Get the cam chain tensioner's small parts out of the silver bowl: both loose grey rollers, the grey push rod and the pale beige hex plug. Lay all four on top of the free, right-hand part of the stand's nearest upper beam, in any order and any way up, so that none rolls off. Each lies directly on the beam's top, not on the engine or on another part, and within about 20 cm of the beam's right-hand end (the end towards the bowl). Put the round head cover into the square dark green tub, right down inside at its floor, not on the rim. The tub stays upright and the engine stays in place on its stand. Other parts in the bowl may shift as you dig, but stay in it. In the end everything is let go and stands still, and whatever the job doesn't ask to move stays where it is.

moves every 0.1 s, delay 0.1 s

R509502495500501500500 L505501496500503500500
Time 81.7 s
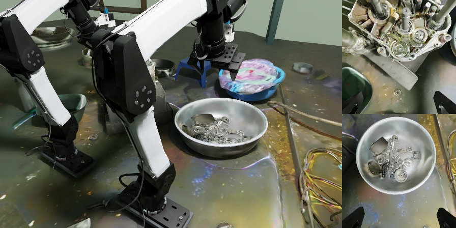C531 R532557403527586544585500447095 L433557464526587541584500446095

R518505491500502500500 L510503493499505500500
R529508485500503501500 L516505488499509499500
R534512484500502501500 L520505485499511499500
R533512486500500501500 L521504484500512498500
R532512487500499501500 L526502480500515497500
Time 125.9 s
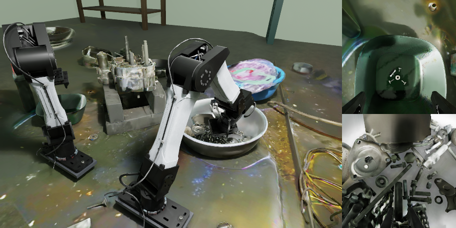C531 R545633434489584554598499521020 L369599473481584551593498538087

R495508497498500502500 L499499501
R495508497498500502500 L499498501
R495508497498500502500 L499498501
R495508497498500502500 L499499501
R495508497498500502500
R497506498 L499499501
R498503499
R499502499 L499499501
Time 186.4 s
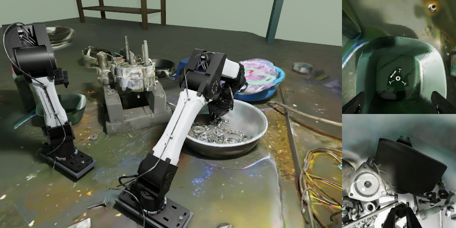C531 R543628453475594524578505562016 L369599473481583552593498537088

R502491499
R502491499
R502491499
R502491499
R502491499
R502491499
R502491499
R502492499
R502494499
hold
R499502499
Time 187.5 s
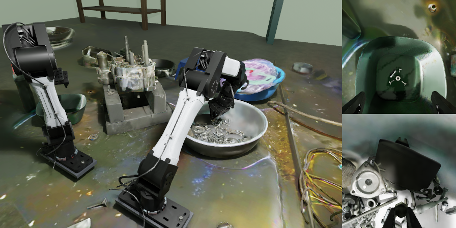C531 R544626453476594525578503562016 L369599473481583552593498537088

R499502499
R499502499
R499502499
R499502499
R499502499
R499502499
R499502499
R499502499
R499496498
R499489496
R494478493500501500500
R491467491501502500500
R474456487502503499500
R459453483501504500500
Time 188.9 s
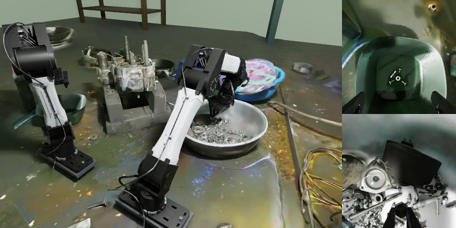C531 R542620451476594525579503562016 L369599473481583552593498537088

R454462482500505501500
R455470489500505501500
R460479491500505501500
R474490494499505501500
R475489495499505500500
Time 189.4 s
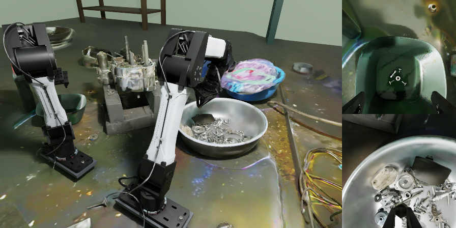C531 R525604443477593527580502560016 L369599473481583552593498537088

R472487495500505500500
R465483493500505500500
R473485496501505500500
R473485498501505499500
R470489496500506500500
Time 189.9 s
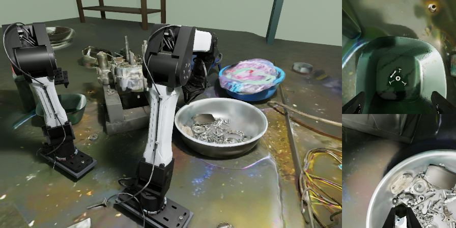C531 R513598440477593529581502558016 L369599473481583552593498537088

R464489494499506500500
R472490497500505500500
R472490498501506500500
R470492498500506500500
R463493496499506500500
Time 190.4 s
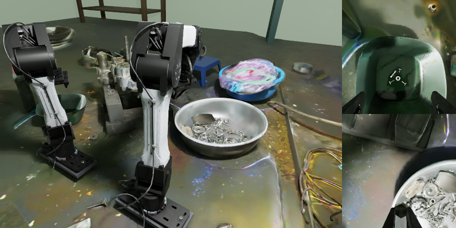C531 R500592437478593529583502556016 L369599473481583552593498537088

R470493500500505500500
R471494500500507500500
R469496500500507500500
R463496499500508499500
R470496502501506500500
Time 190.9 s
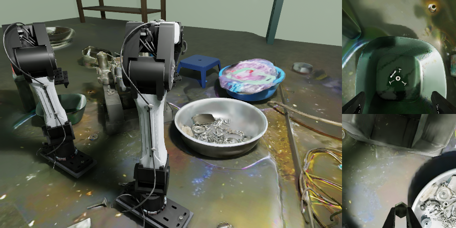C531 R485589434478593529584503555016 L369599473481583552593498537088

R471495505502507500500
R470497507502508500500
R463497507502508499500
R469497507503506499500
R471497508503508500500
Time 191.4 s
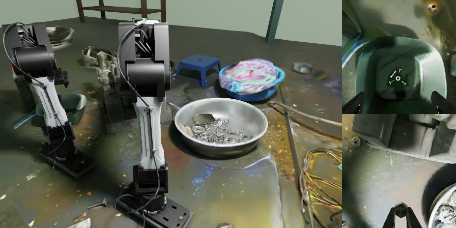C531 R470588432479594528584503554016 L369599473481583552593498537088

R469496510504509500500
R462495511504508500500
R467495511505507500500
R469495518505508500500
R466496524505509500500
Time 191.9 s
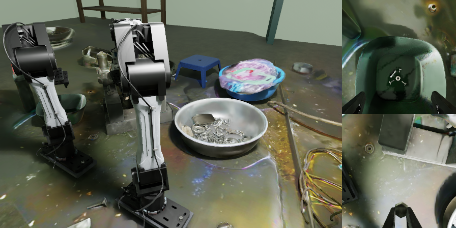C531 R456587430480594528585503552016 L369599473481583552593498537088

R459497529505509500500
R466500525504507501500
R470502530504507501500
R471502536504506501500
R474502536504505500500
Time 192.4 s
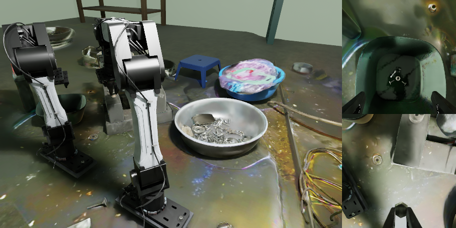C531 R444587435481594530587502548016 L369599473481583552593498537088

R475506540504504500500
R479508543503503500500
R484506541503503500500
R485509542503503500500
R487510540502503499500
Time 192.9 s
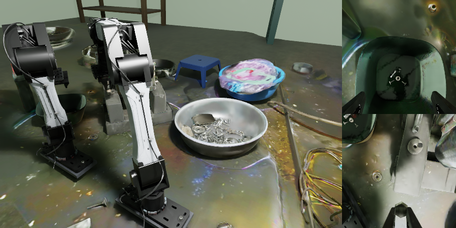C531 R436588447481593532588502547016 L369599473481583552593498537088

R487510539502502500500
R490514535
R495517527
R495517524
R494515522
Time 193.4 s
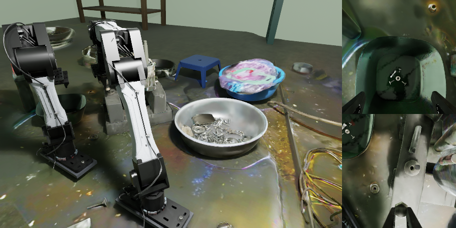C531 R432591457482593532589502546016 L369599473481583552593498537088

R494512519
R495512516
R495512515
R495515515503501500500
R495518515
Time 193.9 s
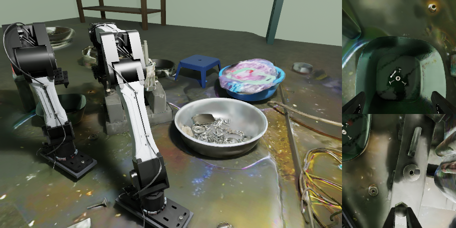C531 R432593459482593532589502546016 L369599473481583552593498537088

R495521514
R496518514
R496514514
R496512513
R497513512
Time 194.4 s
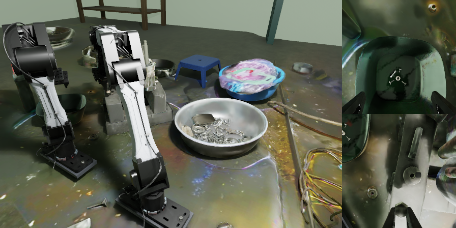C531 R431595460482593532589502546016 L369599473481583552593498537088

R497513512
R498512510
R498510508
R499509508
R499508508
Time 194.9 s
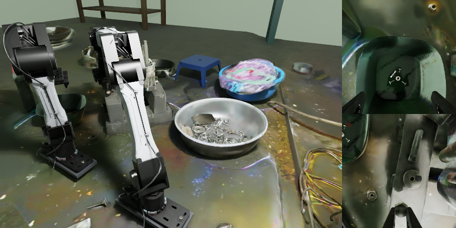C531 R431596461481593533589502546016 L369599473481583552593498537088

R499509508
R499509507
R499509507
R499509507
R499508507
R499508507
R499508506
R499506506
R499505505
R500506505
R500505505
R500505505
R500506505
R500505505
R500505505
R500505505
R500505505
R500508505
R500510505
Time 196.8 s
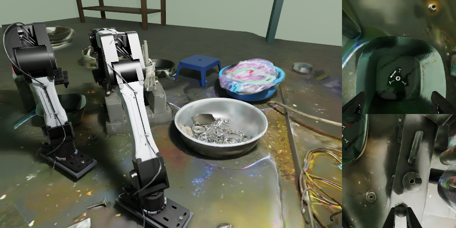C531 R431598462482593533589501546016 L369599473481583552593498537088

R500510504
R500510503
R500510503
R500510503
R500506503
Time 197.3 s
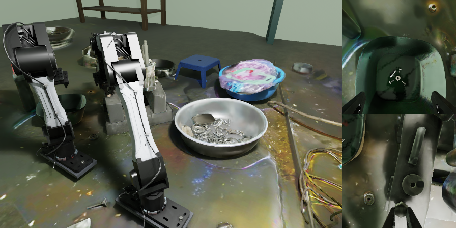C531 R431601462482593533589501546016 L369599473481583552593498537088

R500503503
R500501503501501500514
R500501503501501500514
R500501502501501500509
R500502501
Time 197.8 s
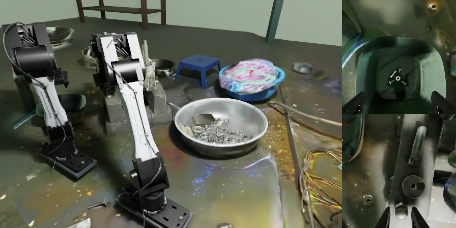C531 R431602463482593533589501546029 L369599473481583552593498537088

R500502501
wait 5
R500493499
R500486498502500501500
R501472490503501502500
R502459483504502503500
R507454470503506503500
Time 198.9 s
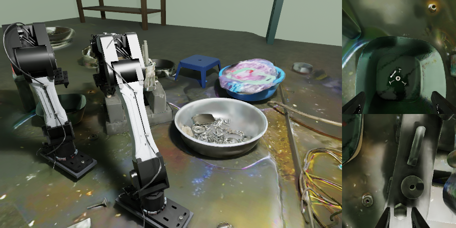C531 R431602463483593534589500545029 L369599473481583552593498537088

R513453461502509502500
R514459454500511502500
R510472464499509501500
R518482467498510501507
R527488468497511500507
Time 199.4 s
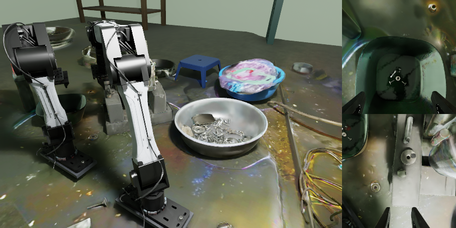C531 R435589451484592537593501536031 L369599473481583552593498537088

R535488464497512500500
R528483473499510501500
R532483479500511501500
R536488481499512501500
R543494477497513501500
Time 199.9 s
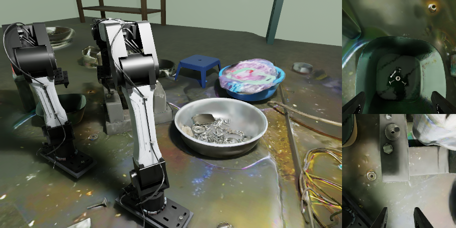C531 R445588442489593535597502524035 L369599473481583552593498537088

R535493480498511501500
R533492482499510501507
R534493482499509501507
R540496480498510501500
R533495483498508501500
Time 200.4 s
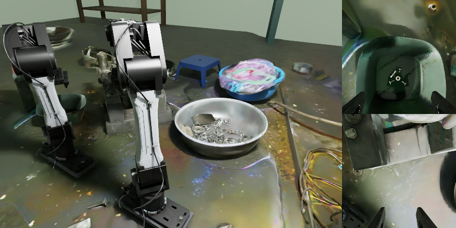C531 R460589436495595532600503509042 L369599473481583552593498537088

R531495484498507501500
R532496483498507502500
R537499480497508502500
R530497482498506502500
R528497483499505502508
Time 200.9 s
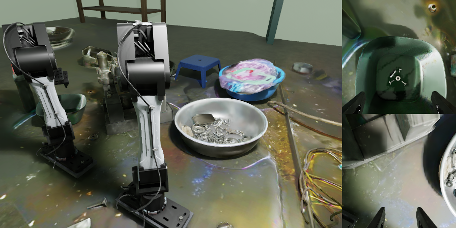C531 R477591432500596529600502493042 L369599473481583552593498537088

R529500484498506502508
R534502482497507502500
R527499486498505501500
R526501485499504501500
R528502485499504501500
